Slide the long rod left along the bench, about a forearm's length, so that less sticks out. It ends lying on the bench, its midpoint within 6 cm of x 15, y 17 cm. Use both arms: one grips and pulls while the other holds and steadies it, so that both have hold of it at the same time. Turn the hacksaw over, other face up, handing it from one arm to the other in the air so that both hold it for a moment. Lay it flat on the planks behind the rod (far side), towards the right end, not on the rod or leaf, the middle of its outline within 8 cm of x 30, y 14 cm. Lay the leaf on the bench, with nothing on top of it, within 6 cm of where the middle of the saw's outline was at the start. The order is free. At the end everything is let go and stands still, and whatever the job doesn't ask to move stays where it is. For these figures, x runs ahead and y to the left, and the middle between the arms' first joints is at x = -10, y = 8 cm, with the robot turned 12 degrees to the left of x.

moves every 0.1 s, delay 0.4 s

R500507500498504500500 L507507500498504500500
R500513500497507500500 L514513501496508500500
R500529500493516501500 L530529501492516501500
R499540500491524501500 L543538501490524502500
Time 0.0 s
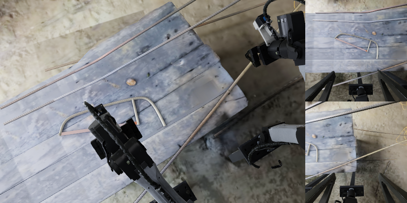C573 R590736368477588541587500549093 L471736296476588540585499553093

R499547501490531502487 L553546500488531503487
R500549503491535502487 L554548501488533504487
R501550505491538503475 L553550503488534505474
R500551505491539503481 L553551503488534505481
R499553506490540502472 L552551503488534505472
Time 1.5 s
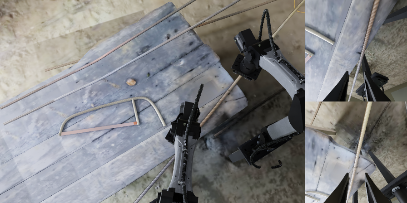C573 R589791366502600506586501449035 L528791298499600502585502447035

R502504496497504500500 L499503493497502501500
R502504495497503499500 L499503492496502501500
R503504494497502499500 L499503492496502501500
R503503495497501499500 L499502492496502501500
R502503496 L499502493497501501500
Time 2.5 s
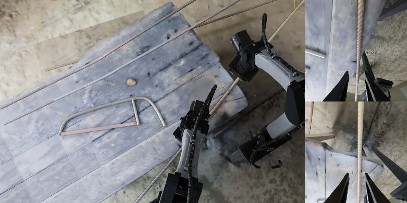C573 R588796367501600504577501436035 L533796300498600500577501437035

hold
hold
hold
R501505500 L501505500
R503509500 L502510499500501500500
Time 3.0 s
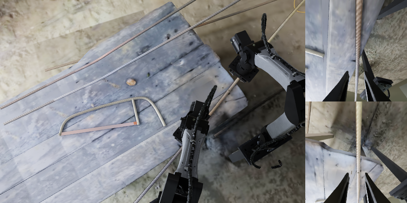C573 R589797366502600502577500436035 L533797299498600499577501436035

R504518500500501500500 L503519500
R504524503 L504525503
R501528505 L504528505
R499527508504500502500 L504528508504501499500
R497522510505500502500 L505523511505500498500
R497517511505499502500 L505518512505500498500
R496511511505499502500 L505512512505500498500
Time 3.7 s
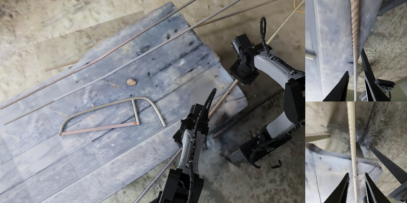C573 R591802364503600499575497434035 L533803296497600495576499436035

R497507509504499502500 L504508510504500498500
R497504508503499501500 L503504509504500499500
R498502507503499501500 L503502507503500499500
R498501505 L503501506
R498500505 L503501506
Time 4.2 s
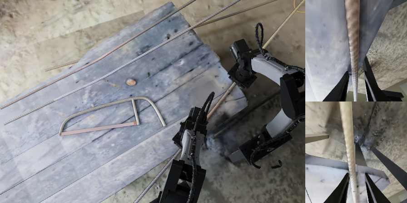C573 R591810364503600500575498434035 L533811296497600496576499435035

R498500504 L503501506
R499500504 L502501505
R499500503 L502501504
R499500502 L502501504
L502501504
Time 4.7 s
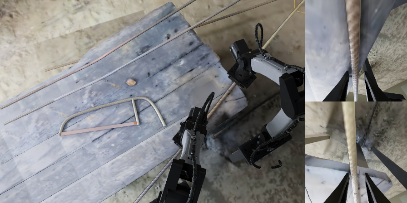C573 R591811365502600501575499434035 L533811297497600496576500435035

L502501504
L501501504
L501501503
L501501503
L502501504
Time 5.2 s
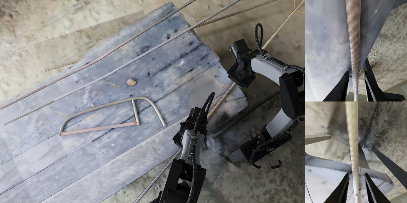C573 R591811366502600502575500434035 L533811297497600497576500435035

L502501503
L501501503
R500499500500500500465 L501501503501500499465
R500499500500500500466 L501501503501500499465
R501499501500500500487 L501502501500500499486
R500500501500502500489 L501501500500500499489
R500500501500502500489 L501500500500500499489
R500500501500502500489 L501501500500499499489
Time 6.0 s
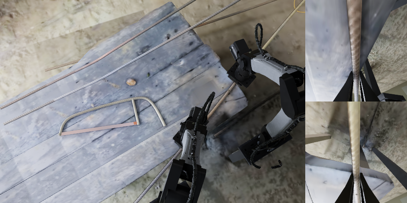C573 R590811366501600502576500435013 L533811298497600498576501435014

R500497501 L500498500
R500494500 L500495500
R499488500 L499488500
R498481500 L498482500
R492476500 L493477500
R487471500 L489472501
R472470500 L473471500
R458472500502502502490 L460471499
R446477495502502503490 L449474493
R442484489501502503490 L445478487
R444488482499502503490 L447481479
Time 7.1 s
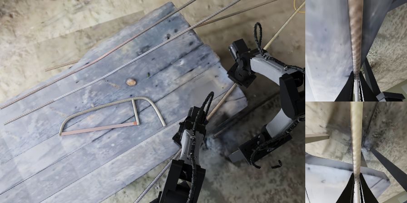C573 R590810365505600501576497435012 L533811297500600497575498434012

R448488477499503502490 L450482476
R455489477499504502490 L455484477
R459489479500504502490 L459487479503501501490
R468495485500504502490 L468493485503501501490
R475499490501504502490 L475498490504501501490
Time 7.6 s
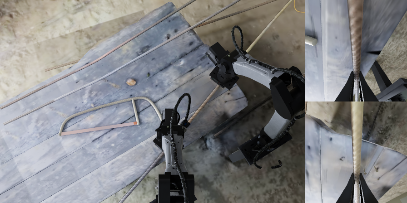C573 R570807361503600503577499437012 L514808293499600496576498435012

R483501497501503502490 L483500496504501501490
R487501501502503502490 L489500501505501502490
R491498504502503503490 L492497505504501502490
R492499504502503503490 L494497503503500502490
R493499505501503503490 L494497503503500502490
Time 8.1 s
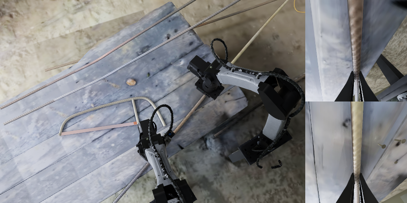C573 R558810352504600501577497436012 L501810284500600494576496435012

R493498504501503502490 L494497503503500502490
R493498503501503502519 L494497503503500502519
R493498503501503502519 L494497503503500502519
R493498504501503502516 L494497502503500502516
R496499502 L498496498
R498500500 L500496496
L500497497
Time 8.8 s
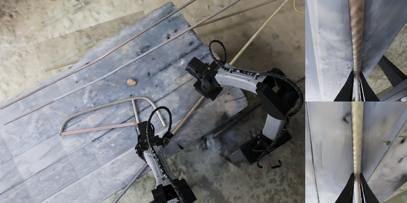C573 R556810352504600502576498435022 L499811284499600497576498435022

L500498498
L500499498
hold
hold
hold
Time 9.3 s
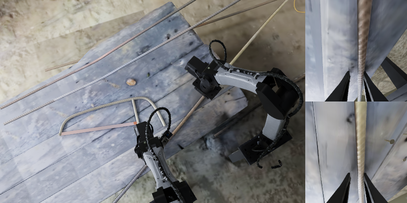C573 R555810353502600503574500433030 L499811285499600500576501435030

hold
R500497500 L501496499
R500494500 L501493500
R500483500 L501483501
R500473500 L501474502
R499459498502495504500 L498465512504497498505
R500448496503491509500 L498461519507494496505
R503445489506479517500 L495469535514487493510
R503448486509470525500 L495477550521481490508
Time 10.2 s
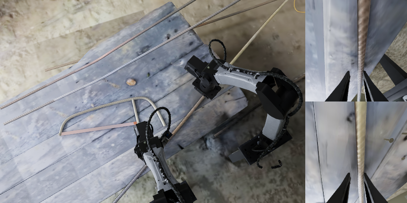C573 R555809353503600502575499433030 L498808285497600499576502435030

R504458483516459530500 L492489564527477488511
R500466483522453534500 L490496577531475487507
R492468485530449535506 L486500588533476488510
R486465488537447536506 L484499594534476489507
R483462489544448535506 L482497598535477491510
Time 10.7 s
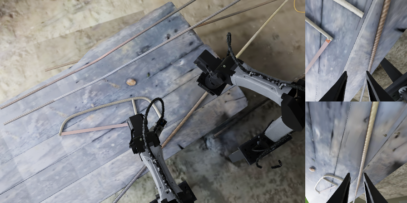C573 R554791351481598508584520449030 L494795296498599515583510445044

R482459488550449534500 L480494601536477492507
R482456486555452532500 L480491602538477492500
R483454485559454531500 L482489603538478492500
R485453484563458530500 L483486599539478492500
R487453484566461529500 L483482595538479493500
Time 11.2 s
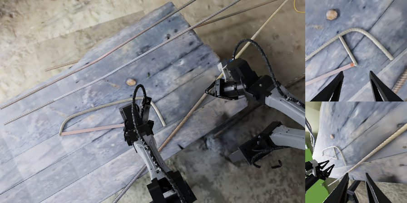C573 R555781345438577515579561511038 L487799322498590544596513477060

R488452482569464528506 L485479578534482495500
R490450481572467527506 L488477563529485496500
R492450479574471527500 L493478542521490498500
R494450478576474527500 L497482528515494499500
R496451477577477526500 L501487518511498500500
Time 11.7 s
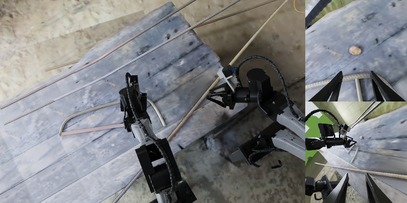C573 R552770339410541514535550579040 L480803353489571570599508508062

R498451477579480526500 L503493514508499500500
R500455476579483525500 L504496512506500500500
R502459475579485526500 L505498510505500499500
R504462476576488525500 L505498509504501499500
R505465476573489524500 L503497507503501500500
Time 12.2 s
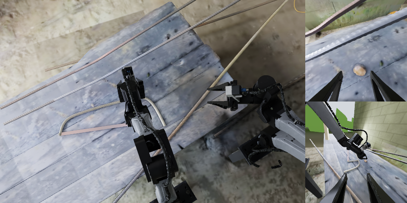C573 R548756333400506500499478598044 L477798363482558579598504520062

R505470479560492521500 L501496505
R505472483550495518500 L500497503
R505482488533497512500
R504489491520499508500
R503493494511500505500 L501502499
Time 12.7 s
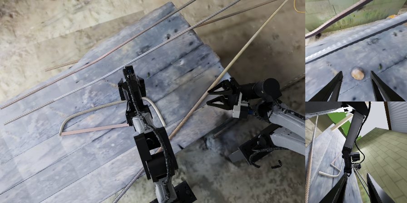C573 R547746327403490478498413550044 L478798365482555581598503520062

R502495497506500503500 L500502499
R502496498504500502500 L500501499
R502497498503500502500
R502497499
R501498499
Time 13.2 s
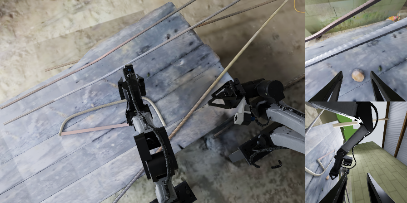C573 R548741324405487470507402519044 L477797366481554582598503520062

hold
hold
hold
hold
hold
